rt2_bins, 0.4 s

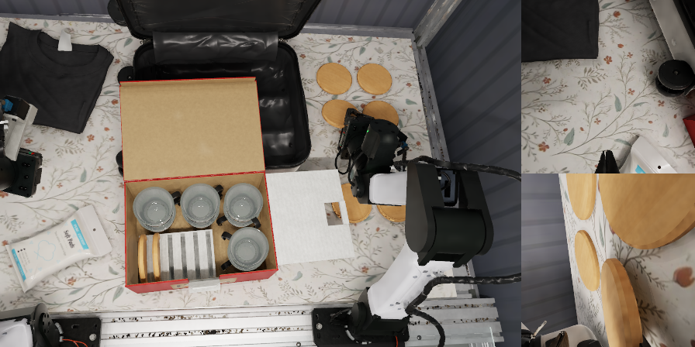R 459 -329 43, 89 0 -46, -46 0 -89, 45. L 292 306 182, 54 -15 -83, -26 -97 1, 0. Camera 1 7 886, 35 -13 -93, -4 -99 12

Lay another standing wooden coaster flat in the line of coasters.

0 103 130 156 128 128 128 131 128 128 128 128 128 128 255
